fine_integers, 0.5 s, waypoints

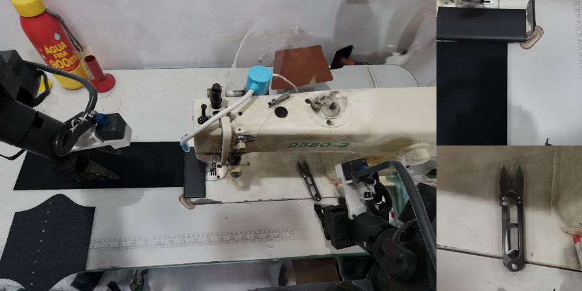R 189 -251 57, 63 9 -77, 15 -99 0, 48. L 270 164 127, -4 -58 -81, -100 3 3, 45. Camera 65 0 552, 48 -6 -88, -6 -100 4
18856,-25051,5653,-29008,-2187,-10533,4781,26952,16368,12711,18373,-18744,5585,4481

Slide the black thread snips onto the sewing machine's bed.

18941,-24761,5489,-28828,-2322,-10599,4790,27031,16730,13016,18400,-18931,5573,4538
